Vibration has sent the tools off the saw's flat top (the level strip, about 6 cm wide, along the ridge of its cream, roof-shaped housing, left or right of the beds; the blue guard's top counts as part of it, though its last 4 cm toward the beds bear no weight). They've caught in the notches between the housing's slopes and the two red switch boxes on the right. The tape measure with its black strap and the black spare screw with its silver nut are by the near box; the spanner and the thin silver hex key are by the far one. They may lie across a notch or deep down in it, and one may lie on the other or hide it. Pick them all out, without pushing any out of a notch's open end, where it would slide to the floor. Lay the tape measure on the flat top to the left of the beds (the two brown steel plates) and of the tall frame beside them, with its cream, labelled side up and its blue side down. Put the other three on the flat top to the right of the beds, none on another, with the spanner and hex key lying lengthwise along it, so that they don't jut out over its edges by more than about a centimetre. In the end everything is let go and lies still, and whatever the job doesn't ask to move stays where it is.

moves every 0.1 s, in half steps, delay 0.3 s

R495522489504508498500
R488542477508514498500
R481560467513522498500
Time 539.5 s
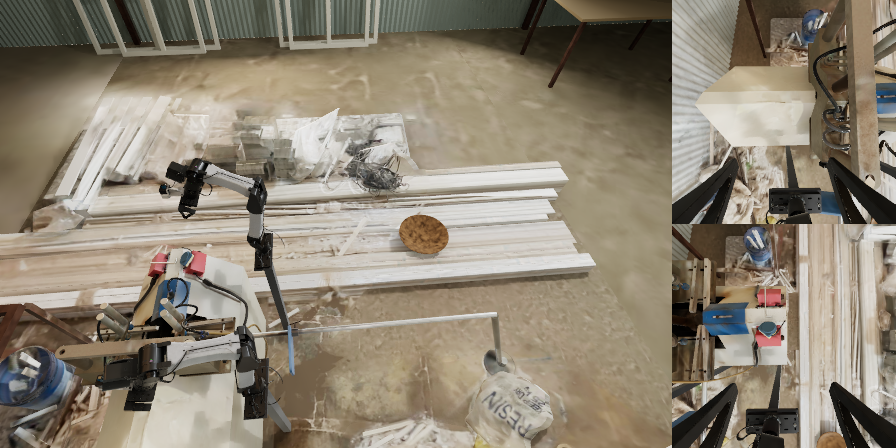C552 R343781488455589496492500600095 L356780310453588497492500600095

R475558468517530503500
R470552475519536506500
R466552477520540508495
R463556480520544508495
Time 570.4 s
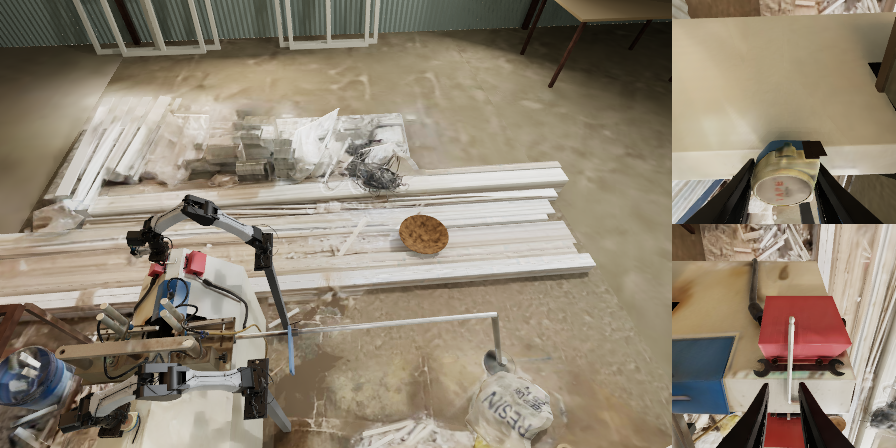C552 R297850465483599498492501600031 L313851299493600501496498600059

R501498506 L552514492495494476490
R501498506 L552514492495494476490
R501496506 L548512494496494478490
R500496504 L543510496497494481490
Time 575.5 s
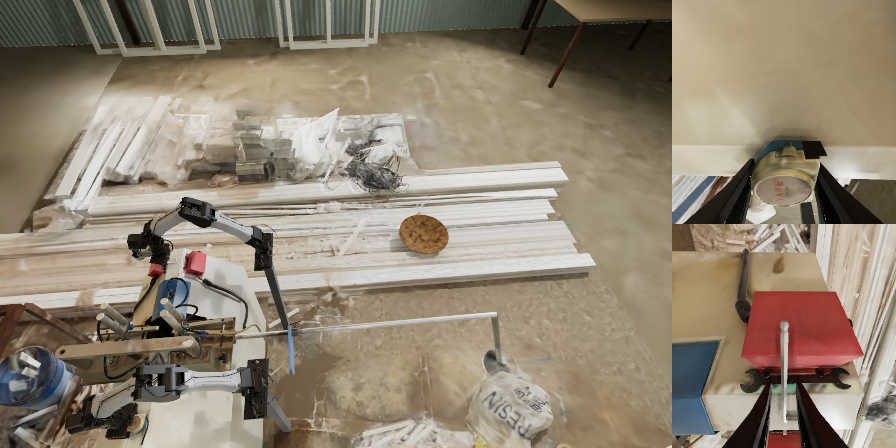C552 R297855466485599500492499600022 L319857298503600499493502600059

R502504499500502500493 L505516502
R503504501500502500495 L505516502
R502504499500502500495 L504516500
R502504499 L505516502
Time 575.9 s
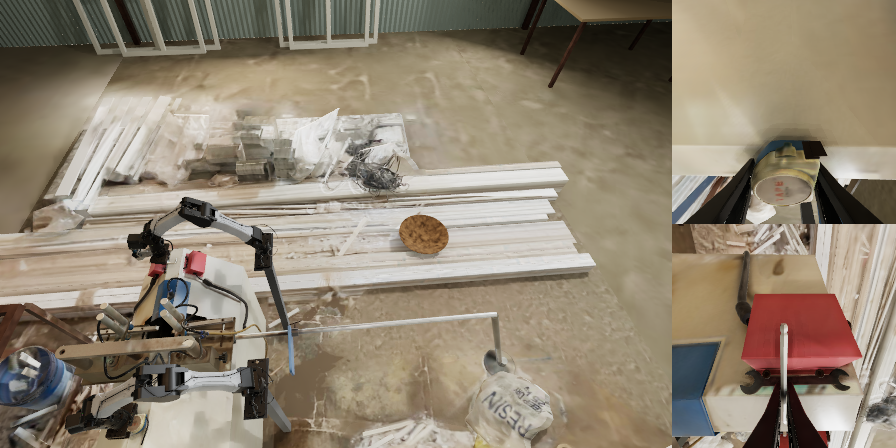C552 R296855466485599500492499600005 L319857298503600499493502600059

R502504499 L504516503
R502504499500500500504 L504516503
R502504499 L505516502
R502504499 L505516502
R502504499 L504516500
R502504499 L505516502
L505516502
R502504499 L505516502
L505516502
R504478498 L505516502500500500523
R505452497500498500500 L504516500500500500523
R511446486502484499500 L503510501500500500514
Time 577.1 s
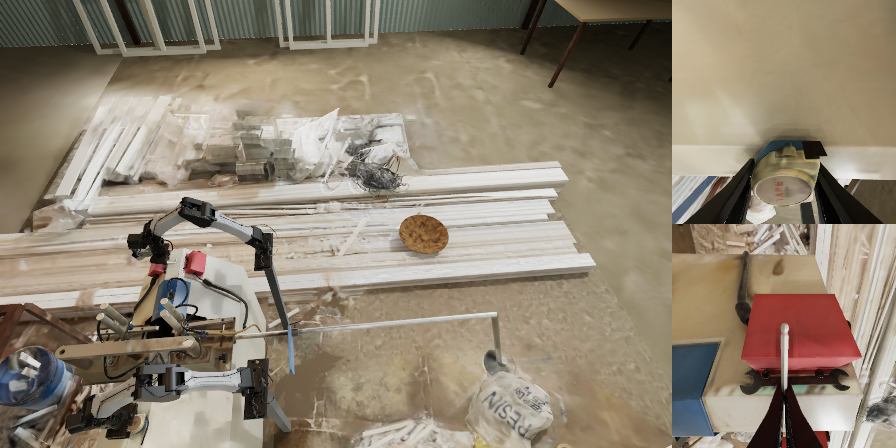C552 R296855466485599500492499600004 L319857298503600499493502600059

R513442473502468499500
R513446460503456501500 L499476503
R514448448502448504500 L499450503
R512448447500448504500 L499422503
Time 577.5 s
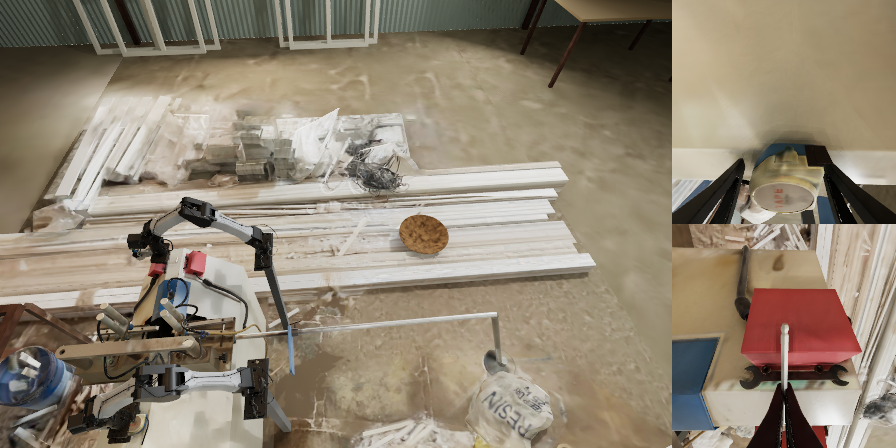C552 R298854466488599500488498599004 L320858298503600498493502600081

R510448453500450504500 L501398502
R507448465500458504500 L506400504
R507448465498460505500 L525394505
R504448464498462505500 L542386508
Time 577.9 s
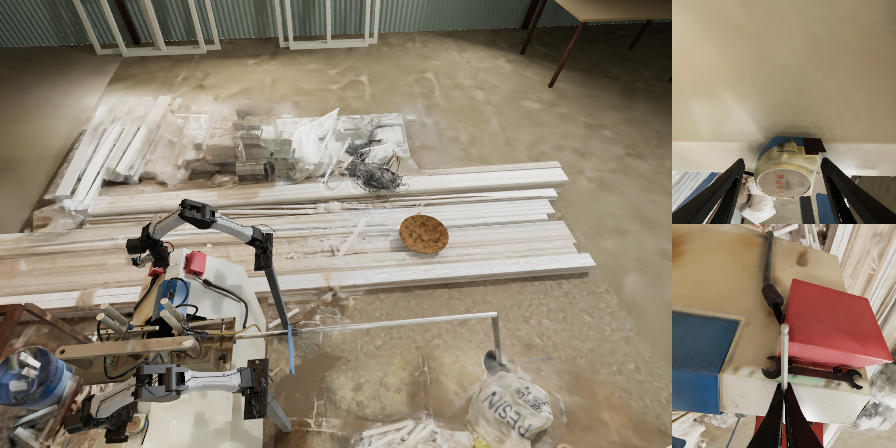C552 R300854459490599500465496594004 L319853298503600498493502600081

R505448462496460506500 L553376507
R502448468496470506500 L539400507
R505448462496466504500 L547410508
R509448455496458504500 L555418508
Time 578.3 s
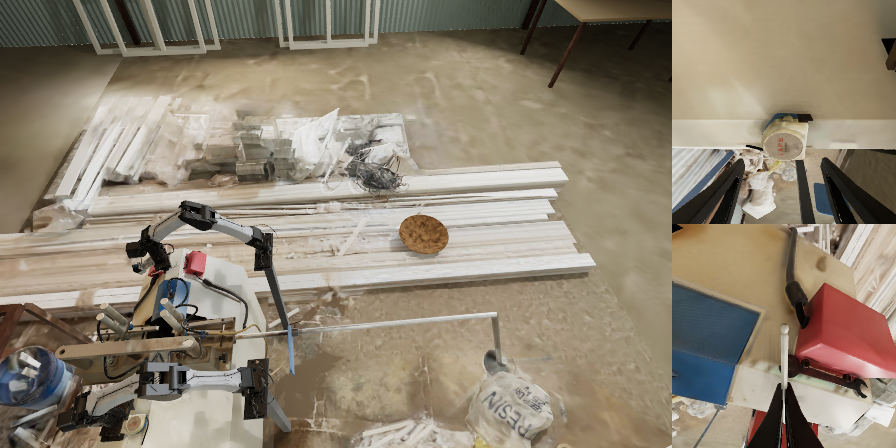C552 R302854456491600500449496586004 L322841298504600499493502600081

R506450459496464504500 L548432507
R511454454496460502500 L535442503
R510452453496456502500 L522458500
R514456448496450502500 L515470499
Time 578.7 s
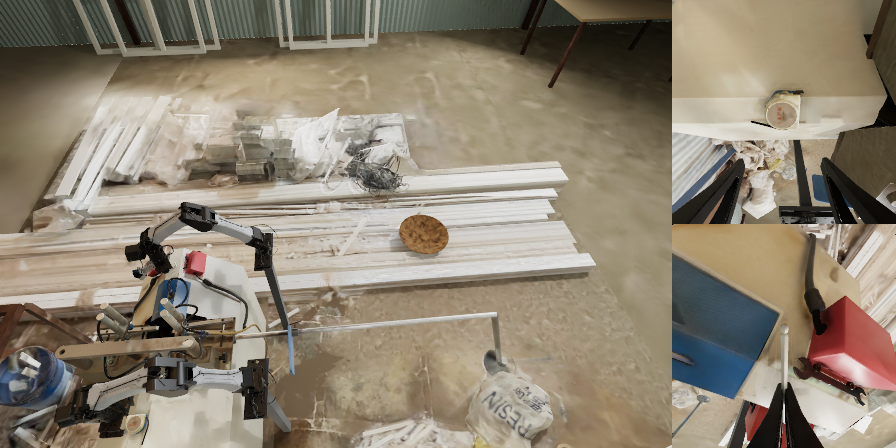C552 R304853451492600500435495576004 L327832300504600499493502600081

R520462445497444499500 L513472498
R524466445498442496500 L512472496
R521466445498442496500 L512472496
R522472446498442496500 L512472496
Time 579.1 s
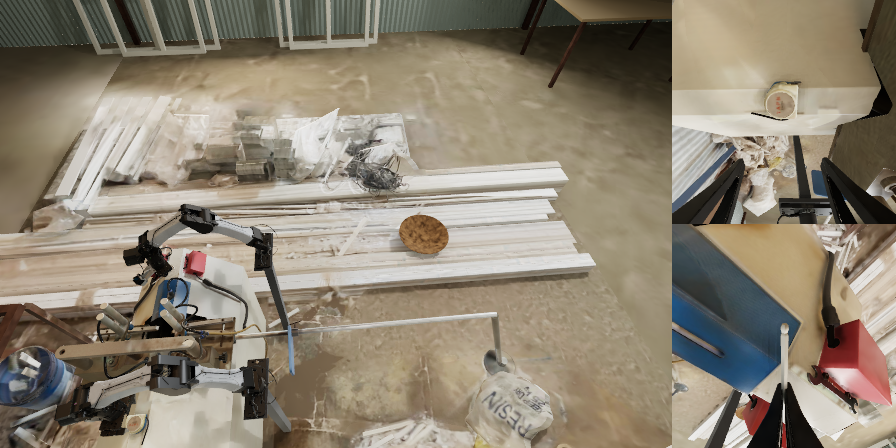C552 R305851446492600499421494561004 L328830300504600499494502600081

R525480447499442494500 L512472496
R530488449502442490500 L512472496
R530490447502444490500 L512472496
R530492449502444490500 L510474497
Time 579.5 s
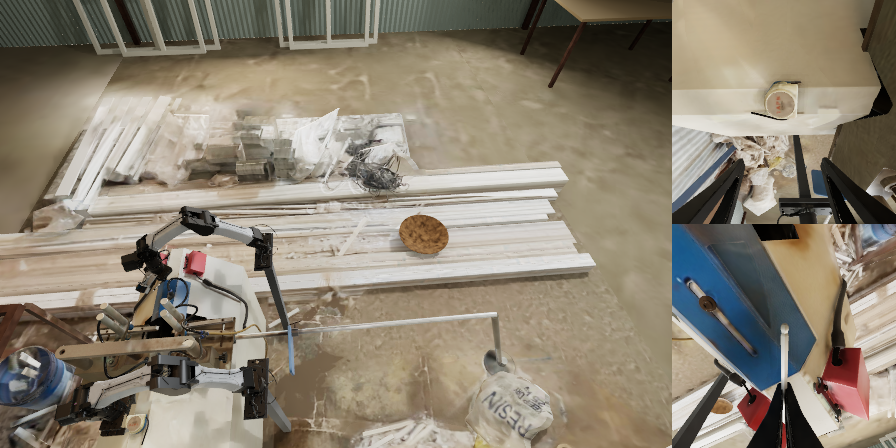C552 R307848438492600498407493537004 L328830300504600499494502600081

R532490453504444489500 L506480499
R529494459502450490500 L503490501
R526500467502456490500
R521512480500470491500 L498504501
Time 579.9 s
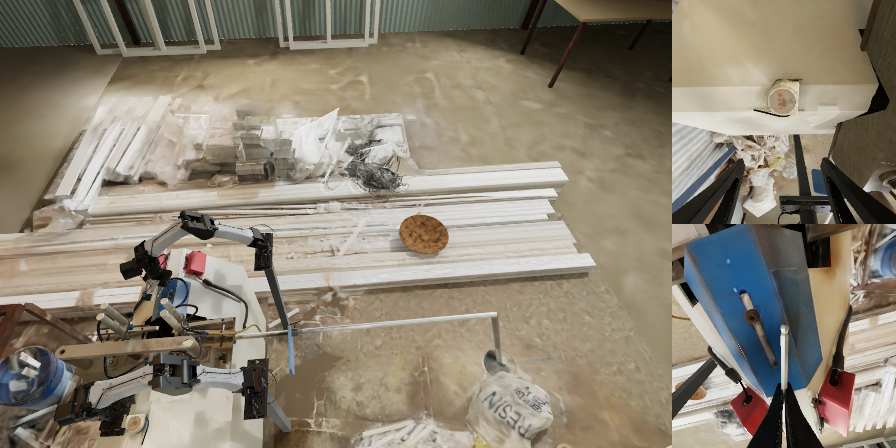C552 R309849431495600499401495511004 L329826300502600498493502600081

R516520487500480491500 L498504501
R512514492499488494500 L498504501
R511518490497492495500 L498504501
R510518493497494495500 L498504501
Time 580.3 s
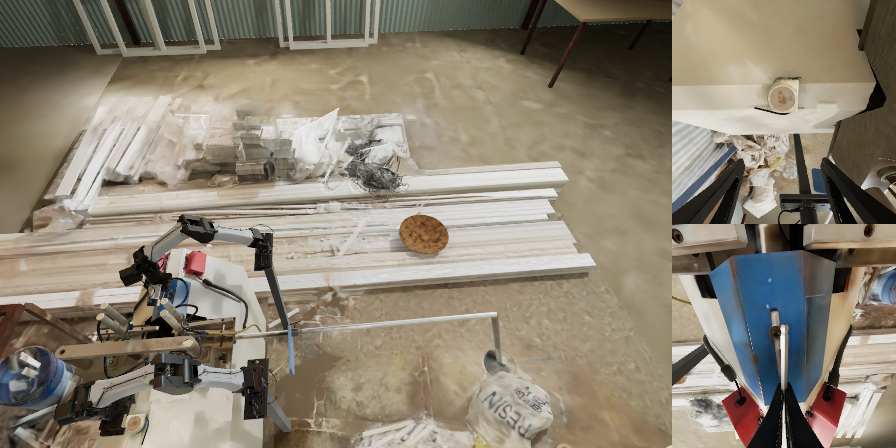C552 R311851427497600500400497494004 L330826300503600498494502600081

R512520492497496495500 L498504501
R513520494499496494500 L498504501
R513520494499498494500 L498504501
R513520494499498494500 L498504501
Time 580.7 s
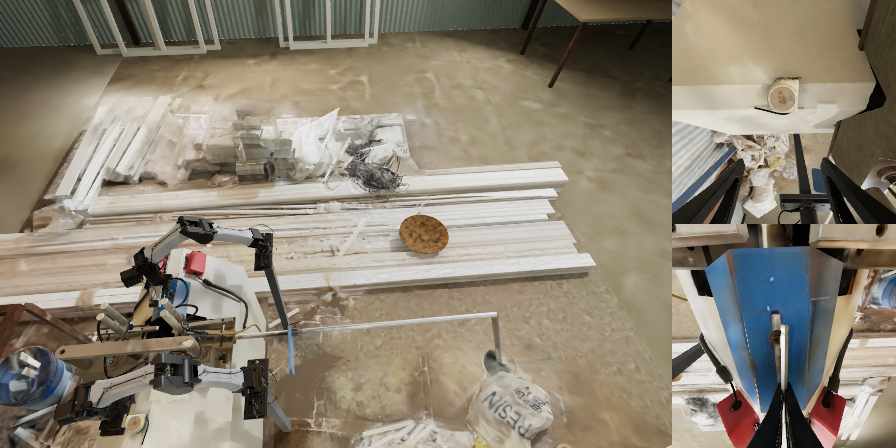C552 R311853427497600500400497492004 L330826300503600498494502600081

R513520494499498494500 L498504501
R515516495499498494500 L498504501
R515510495497498495500 L498504501
R515508495499498494500 L498504501
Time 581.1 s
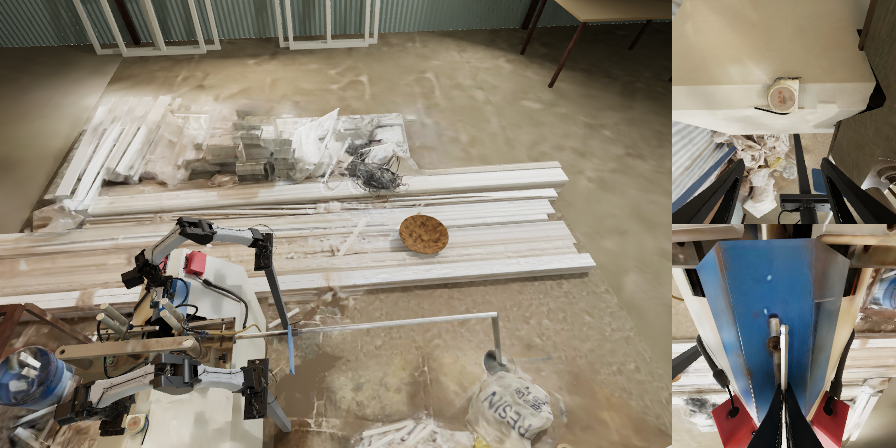C552 R311856427497600500400497492004 L330826300503600498494502600081

R516508496499498494500 L498504501
R518508496499498494500 L498504501
R518508496499498494500 L496502500
R518508496499498494500 L496502500
R518508496499498494500 L496502500
R518508496499498494500 L496502500
R518508496499498494500 L496502500
R518508496499498494500 L496502500
R518508496499498494500 L496502500
R518508496499498494500 L496502500
R518508496499498494500
R518508496499498494500
R518508496499498494500
R518508496499498494500
R518508496499498494500
R518508496499498494500
R518508496499498494514
R518508496498498492514
R521508496498496492510
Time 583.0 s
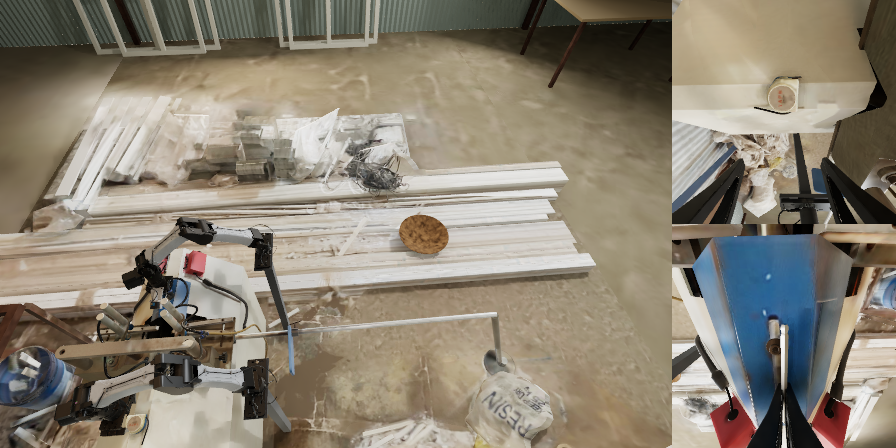C552 R311856427497600500400497492004 L330826300503600498494502600081

R527508496498496487500
R527508496498496487500
R527510496498498487500
R521484498498498487500
